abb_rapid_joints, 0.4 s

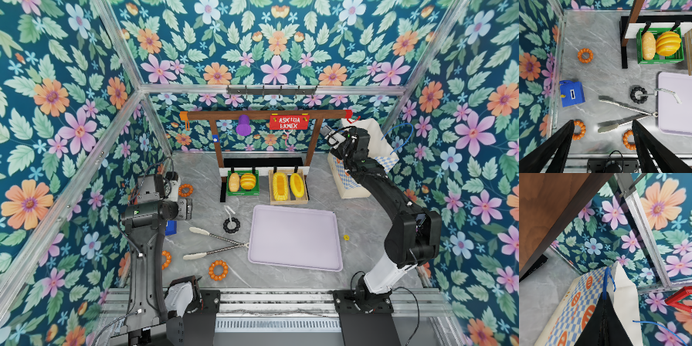R joints 8 98 85 -4 10 -52, 538 -259 312, 95 -4 -31, 23 -57 79, 2. L joints 14 57 70 -68 10 10, 239 339 256, 56 0 -83, 0 -100 0, 74. Camera -127 72 901, 63 -1 -78, 0 -100 1
T_ROB_R: MoveAbsJ [7.5,97.6,84.9,-4.4,9.6,-52.2], vmax, fine, tool0;
T_ROB_R: g_MoveTo 2.0;
T_ROB_L: MoveAbsJ [13.6,56.6,70.2,-67.5,9.8,10.1], vmax, fine, tool0;
T_ROB_L: g_MoveTo 73.7;

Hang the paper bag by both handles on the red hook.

T_ROB_R: MoveAbsJ [5.1,96.6,85.4,-5.1,11.6,-41.6], vmax, fine, tool0;
T_ROB_R: g_MoveTo 0.0;
